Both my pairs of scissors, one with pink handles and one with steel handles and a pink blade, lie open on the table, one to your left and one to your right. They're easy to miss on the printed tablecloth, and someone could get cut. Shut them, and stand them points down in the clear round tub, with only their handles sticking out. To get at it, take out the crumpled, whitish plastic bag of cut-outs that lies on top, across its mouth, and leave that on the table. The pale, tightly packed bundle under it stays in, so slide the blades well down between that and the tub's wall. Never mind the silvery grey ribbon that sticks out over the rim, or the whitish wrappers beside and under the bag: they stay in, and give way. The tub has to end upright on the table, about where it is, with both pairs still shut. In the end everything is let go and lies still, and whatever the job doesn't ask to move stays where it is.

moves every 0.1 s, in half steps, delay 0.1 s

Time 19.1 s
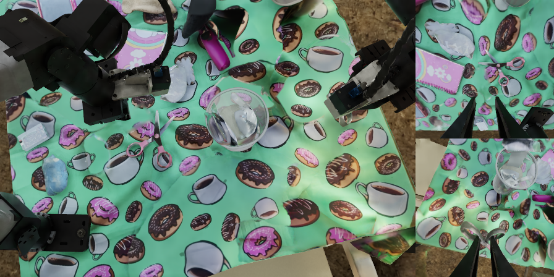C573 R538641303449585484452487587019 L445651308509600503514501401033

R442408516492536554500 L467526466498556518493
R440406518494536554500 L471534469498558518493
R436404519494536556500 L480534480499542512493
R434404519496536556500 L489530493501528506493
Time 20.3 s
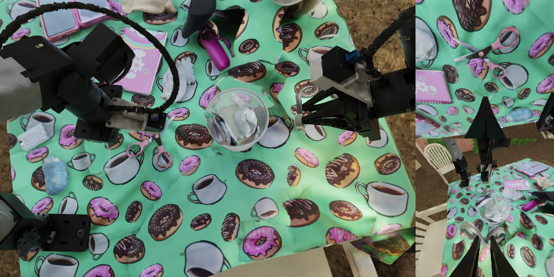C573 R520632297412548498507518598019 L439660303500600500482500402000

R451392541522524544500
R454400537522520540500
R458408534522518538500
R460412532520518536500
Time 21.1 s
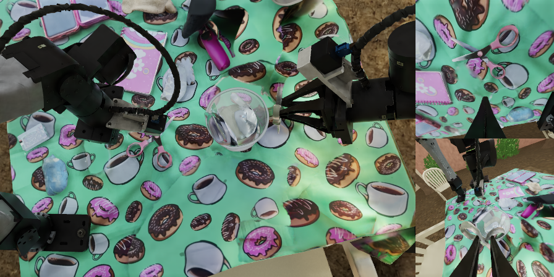C573 R512630299408537508519525595019 L439660302499600500480500402000

R479414526525508529500
R481416524525508527500
R482416522525506527500
R484418522525506527500
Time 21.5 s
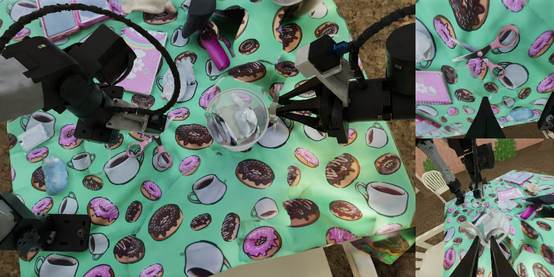C573 R511629300407536511521526594019 L439660302499600500480500402000

R484422518526504525500
R486428517522502522500
R489436511520502520500
R491444509516500516500
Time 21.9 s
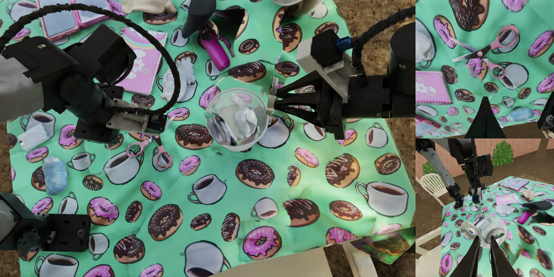C573 R510626302406531514521522595019 L439660302499600500480500402000

R493456507513500513500
R495472506507500507500
R498492502
hold
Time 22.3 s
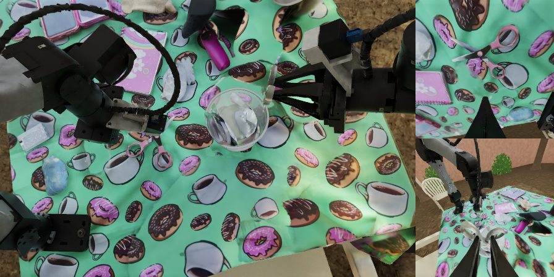C573 R509619303404523516520517596019 L439660302499600500480500402000

R500504500
hold
R500504500
R500504498
R502506498
R502506498
R502506498
R500504498
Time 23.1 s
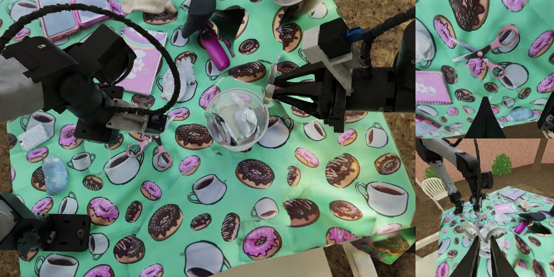C573 R509619303404524516520517596019 L439660302499600500480500402000

hold
hold
hold
hold
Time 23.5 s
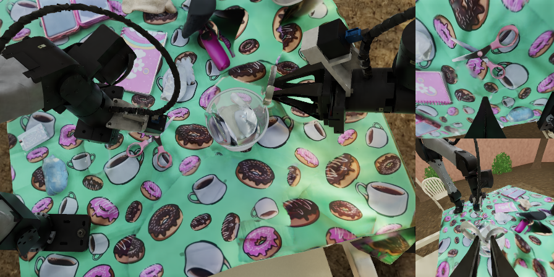C573 R509619303404524516521518596019 L439660302499600500480500402000

hold
R498506500 L500510500500512500500
R496512502 L500520498500522500500
R494520501 L502532500500534498500
R494528501 L506536505502540496500
R492544503 L507538509503546494500
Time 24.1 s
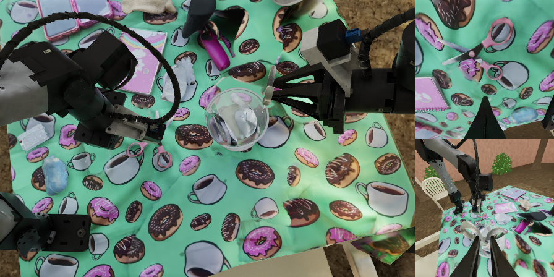C573 R509619303404524516520517596019 L437664301497600498471497404000

R494562503 L511536511505548492500
R496574502 L513534513505542492500
R496576500 L513530513505536492500
R496572500 L513518513505524492500
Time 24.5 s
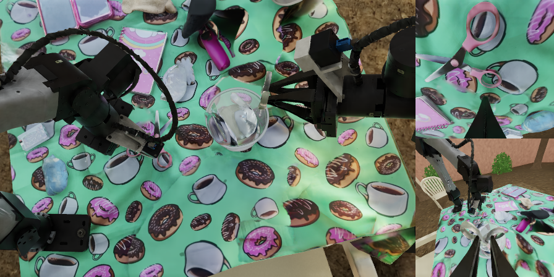C573 R508625303404524516520517596019 L437670300497600498452497413000

R496568502 L511508513505514494500
R496566502 L516500504505508494500
R496564500 L519498492503504494500
R496560498 L521498476
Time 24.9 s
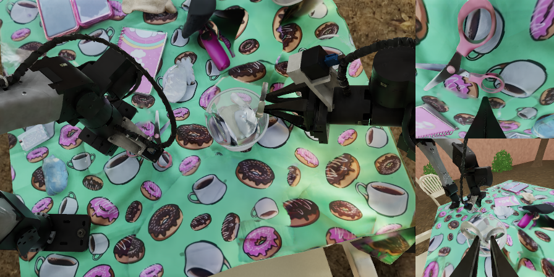C573 R507635303405525516521518596019 L438672301498600499445498417000

R498556498 L520498466
R500546500 L523496456
R502538498 L525496452500496496500
R504528496 L529496455498494496500
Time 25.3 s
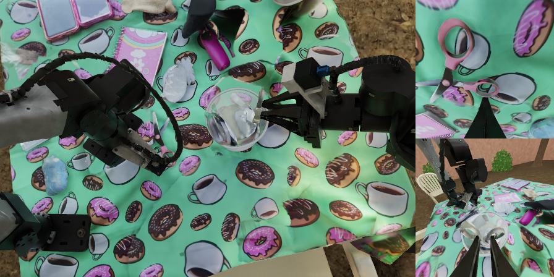C573 R506642303404525516520517596019 L441672296498600500442499419000

R505522494 L533496457498492496500
R507522495 L532496463499492494500
R507526495 L532496467497492494500
R507528495 L522496480497492494500
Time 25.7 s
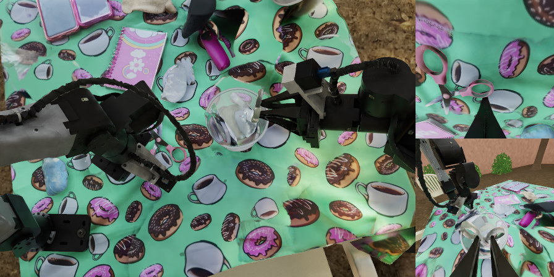C573 R505641304404522516520516597019 L445672289497600501441499419000

R507530495 L515496490497492494500
R507526495 L515472495497496494500
R504514496 L516446498498502496500
L522430500499518494515
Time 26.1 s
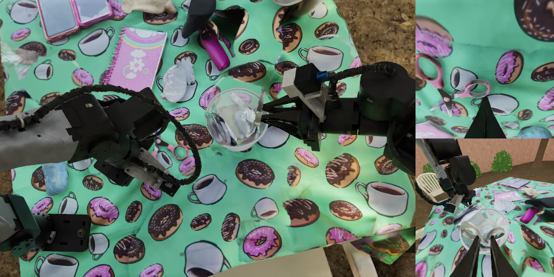C573 R506645303404524516520517596019 L446672287497600500442498418000

L530420503499530492515
L530428503499542494531
L530434499496548498522
L538444500496550500533
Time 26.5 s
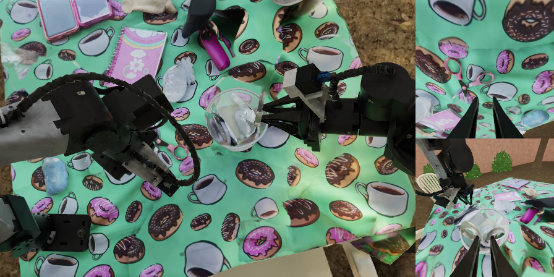C573 R506645303404524516520517596019 L450662289499600502432501427031

L544454501496550500522
L532472499494538501511
L526490499494534499507
L526500499496532500507
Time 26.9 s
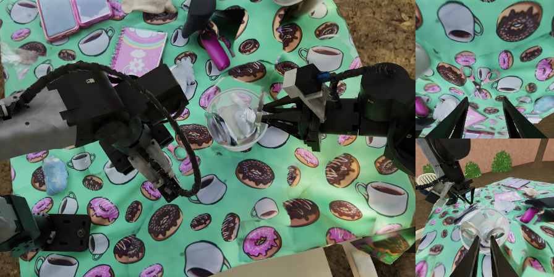C573 R506645303404524516520517596019 L456657290498600502418500443059

L532504501496532498500
L532500501496526496500
L528500505499516492500
L524502504499508492500
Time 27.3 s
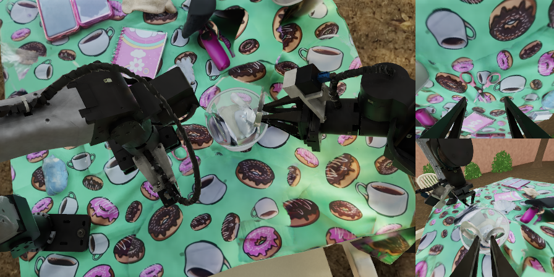C573 R506645303404524516520517596019 L457659290495600500411496455064

L522504504501504490500
L518508502499504492500
L516510500499502494500
L512512499499502494500
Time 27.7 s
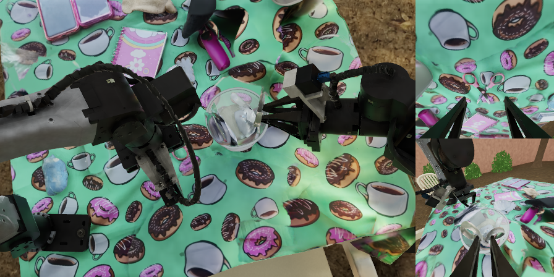C573 R506645303404524516520517596018 L459660290497600501410498457064

L510512497
L508508497
L510502499
L512500499
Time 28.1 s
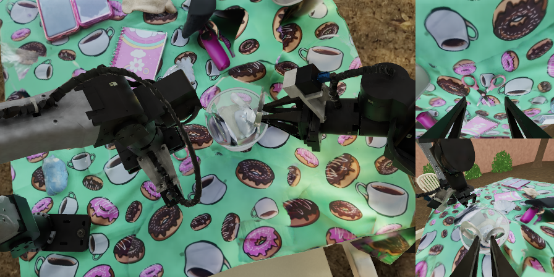C573 R506645303404524516520517596018 L459661290497600501410498457064

L510498499
L510498499
L508498497
L506498499
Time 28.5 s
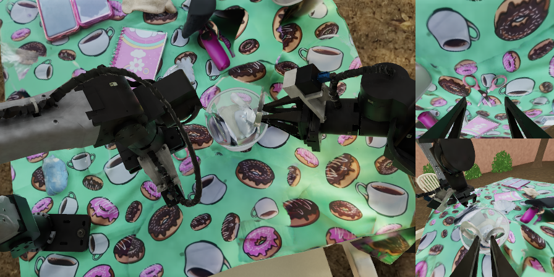C573 R506645303404524516520517596018 L459661290498600501410499457064

L504498498
hold
hold
hold
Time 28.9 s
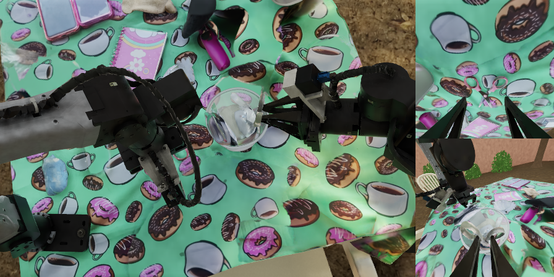C573 R506645303404524516520517596018 L460661290499600500410499457064

hold
R500500500500500500514 L500514502500504500500
R500500500500500500508 L500532504500508498500
L498542504500508500500
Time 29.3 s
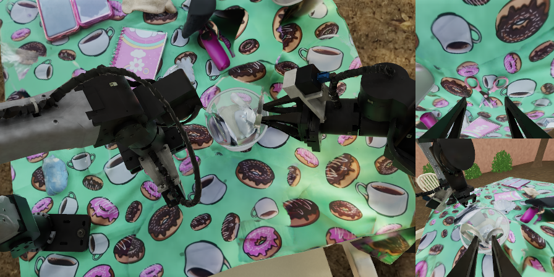C573 R506645303404524516520517596026 L460662290500600500409500458064

L496546502498508500500
R510498497 L502532504
R519498496 L504520504
R547492491 L502512504
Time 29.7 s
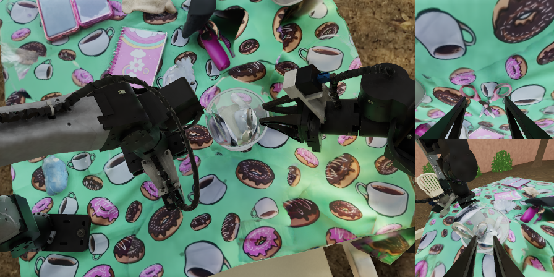C573 R507646302404525516521518596027 L460667290500600499407500462064

R568476485 L498508504
R566470487504498504500 L494508501
R562456484505496507533 L492508501
R562454480504494504533 L492508501
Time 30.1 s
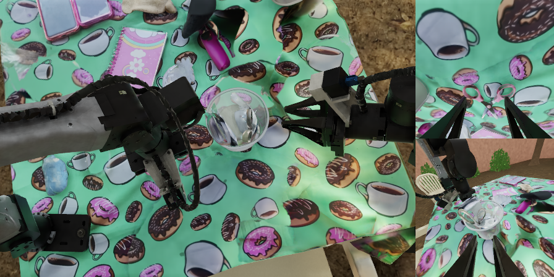C573 R516644301405525518523519595034 L461668290501600500407501463064

R571454477504494502518 L492506501
R557448478502492500535 L494506501
R538456478498490498534 L498506500
R524466478494490495518 L498508500
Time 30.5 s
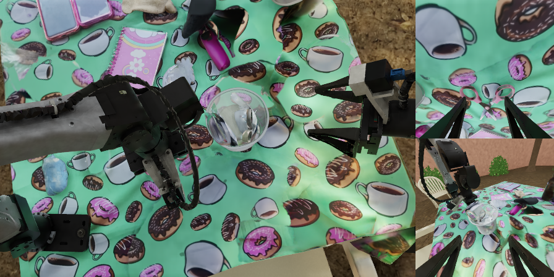C573 R526635300404521519523516596084 L460669290500600499407500462064

R518466484496492496500 L500508500
R513462491498494498500 L500506500
R513462495
R510466497 L502502500
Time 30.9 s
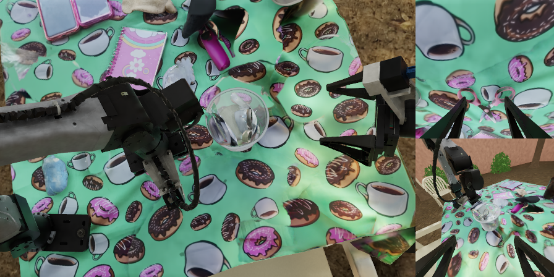C573 R529632297404524517522519596093 L460670290500600499407500462064

R506472497 L502508500
R502474496504496502500 L500514500
R500474498506496505500 L500512500
R500472500508496505500 L502510500
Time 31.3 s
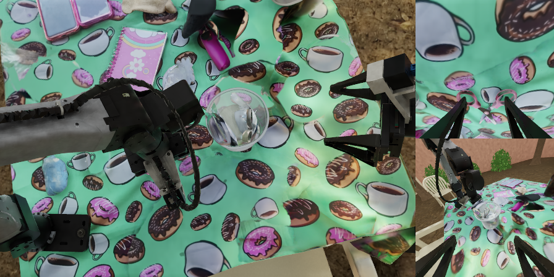C573 R530632297405526516522521595093 L460671290500600499407500462064

R498470502508496505500 L504510502
R500470502508498505500 L502508502
R500474502508498505500 L500506500
R500482500506498503500 L502506500502498500495
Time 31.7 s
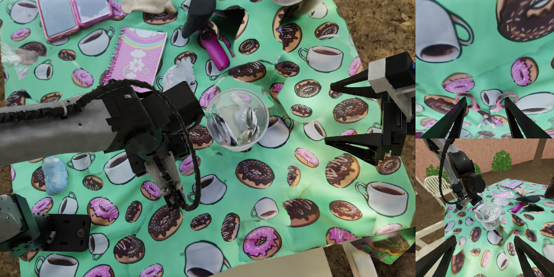C573 R530630297404524516521519596093 L460672290500600499407500462064

R500494500 L502506500502498500495
L502506500502500500493
L502506500502500500493
L502506500502500500493
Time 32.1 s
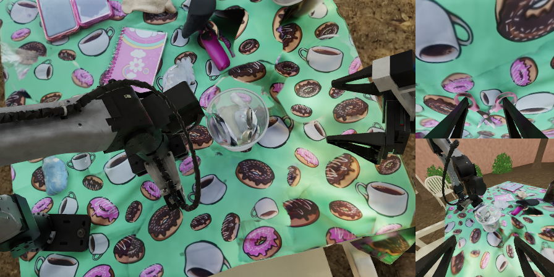C573 R530628297404523515519518596093 L460672290500600499407500462057

L502506500502500500493
L502506500500500500493
L502506500500500500493
L500506500500500500493
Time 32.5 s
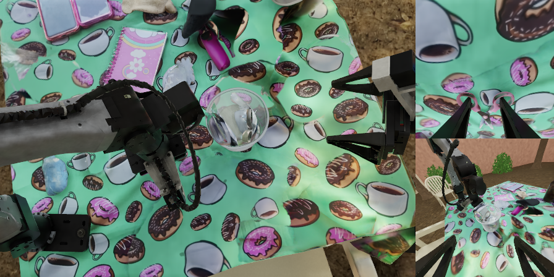C573 R530628297404523515519518596093 L460672290500600499407500462047

L500506500500500500493
L500506500500500500493
L500506500500500500493
L500506500500500500493
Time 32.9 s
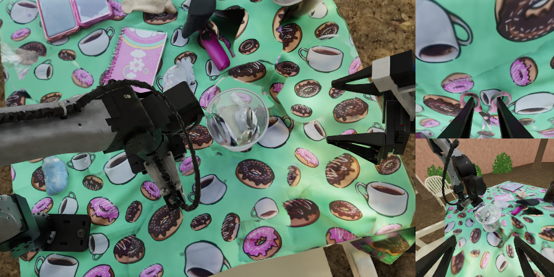C573 R530628297404523515519518596093 L460672290500600499407500462038

L500506500500500500493
L500506500500500500493
L500506500500500500493
L500506500500500500493
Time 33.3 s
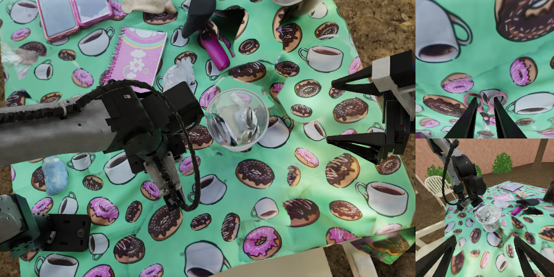C573 R530628297404523515519518596093 L460672290500600499407500462028

L500506500500500500493
L500506500500500500493
L500506500500500500493
L500506500500500500493
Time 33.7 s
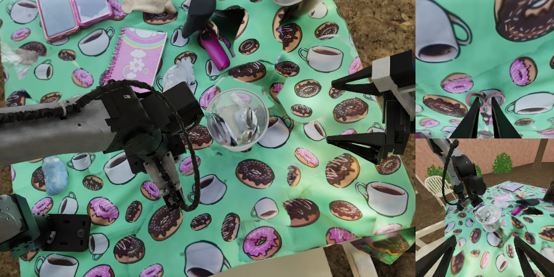C573 R530628297404523515519518596093 L460672290500600499407500462021

L500506500500500500495
L500506500500500500506
L500506500
L500506500
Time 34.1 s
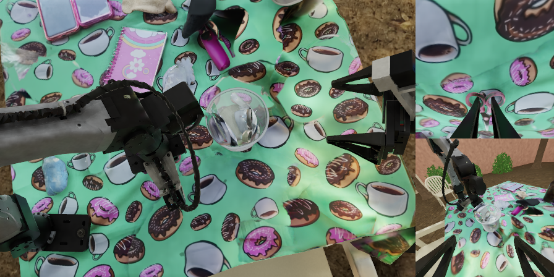C573 R530628297404523515519518596093 L460672290500600499407500462020

L500506500
L500506500
L500506500
L500506500
L500506500
L500506500
L502484500497494494500
L502462500493486487500
L506444501489478475500
L510428503486470464500
L510422501482468460500
L512424497478468460500
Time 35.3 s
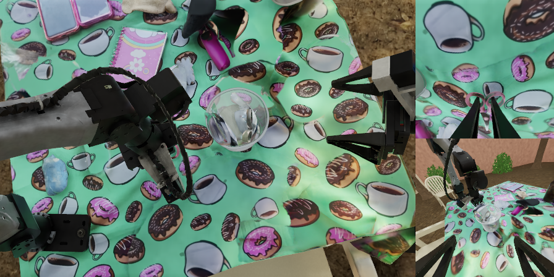C573 R530628297404523515519518596093 L460667291511599496412508453020

L513428493474470459500
L513430491472472459500
L515426493472472457500
L519424494472474455500
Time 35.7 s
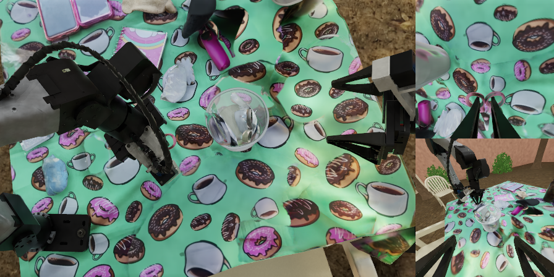C573 R530628297404523515519518596093 L461659293531594489424518438020

L521422496471474453500
L523420496471476453500
L524418498469478453500
L526414501469480451500
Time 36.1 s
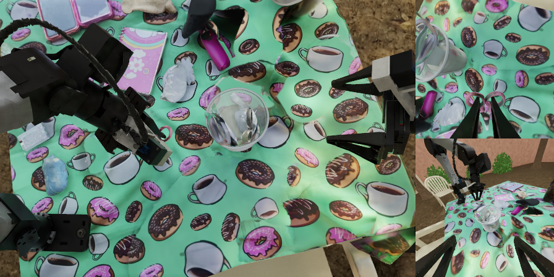C573 R530628297404523515520518596093 L461652294550585483438521425020

L528412503469482449500
L529408507469482449500
L531406507469484447500
L533404509469486447500
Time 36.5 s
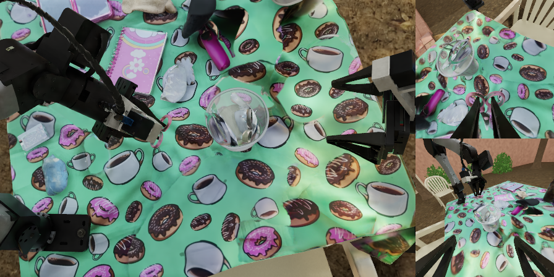C573 R530628297404523515520518596093 L464644296568570478452520415020

L535402512469488447500
L535402514469490447500
L536402518467492446500
L538404522465494446500
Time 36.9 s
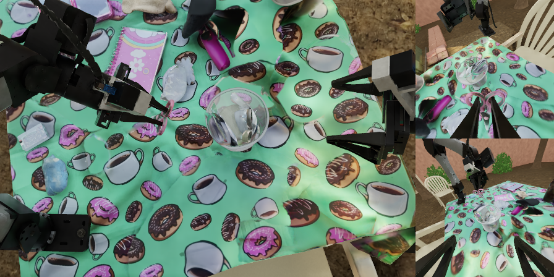C573 R530628297404523515520518596093 L468635299583549475463516408020

L544408525467496448500
L545410527469500451500
L544416525474502455500
L544420523480504460500
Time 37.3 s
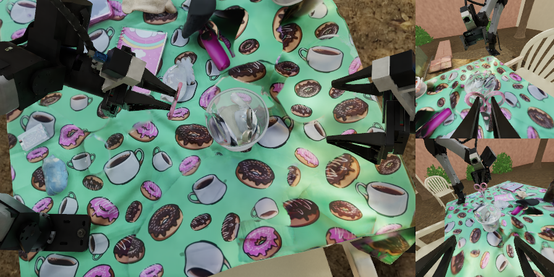C573 R530628297404523515520518596093 L474628303593526473471505404020

L543428514487504467500
L541432508493506469500
L536438504499506474500
L528446501502504478500
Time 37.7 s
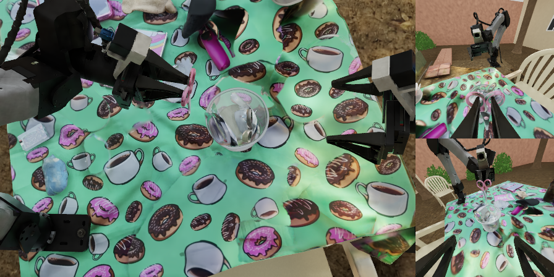C573 R530628297404523515520518596093 L480624306595511472472497404020

L524452498504502482500
L523458496506502484500
L523466496505502486500
L522472498505500486500
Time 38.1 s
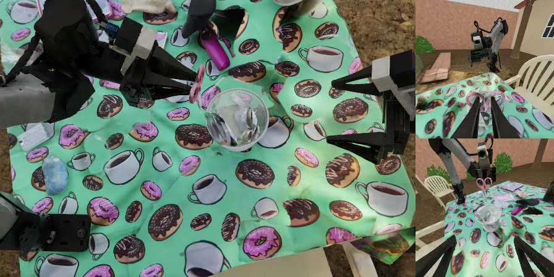C573 R530628297404523515520518596093 L483622306595505470470496405020

L518472500505498488500
L514470501507498489500
L510468505509496491500
L508470505509496493500
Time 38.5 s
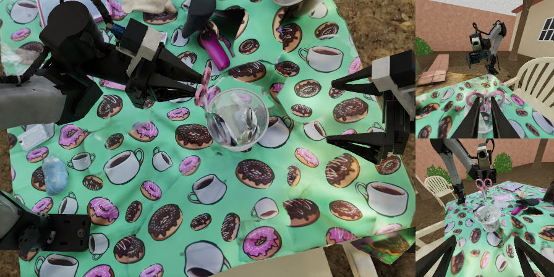C573 R530628297404523515520518596093 L485622305595502468468495405020

L508474505507496493500
L508474505507496493500
L506476505507496495500
L504482504506496497500
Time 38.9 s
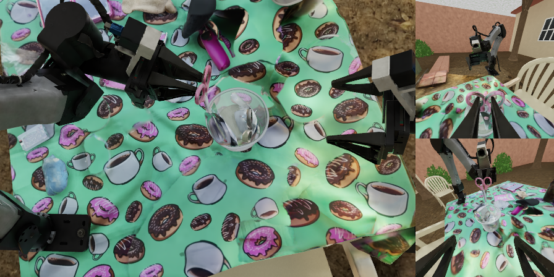C573 R530628297404523515520518596093 L486621305595500469469496405020

L504484504504498496500
L502486502
L502486500
L500488500
